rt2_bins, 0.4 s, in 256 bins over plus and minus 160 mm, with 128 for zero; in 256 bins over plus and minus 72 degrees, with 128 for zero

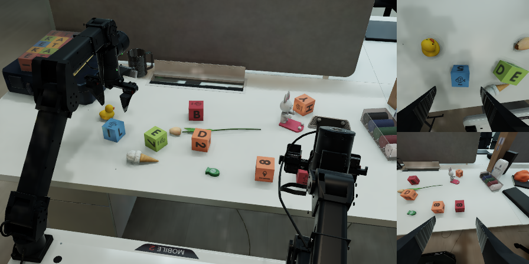R 214 -317 195, 88 -6 -47, -7 -100 -1, 75. L 457 260 109, 0 2 -100, -24 -97 -2, 79. Camera -461 -166 762, 78 14 -61, 17 -98 0

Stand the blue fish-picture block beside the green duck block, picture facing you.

0 128 128 128 128 128 128 34 124 128 103 129 137 128 30
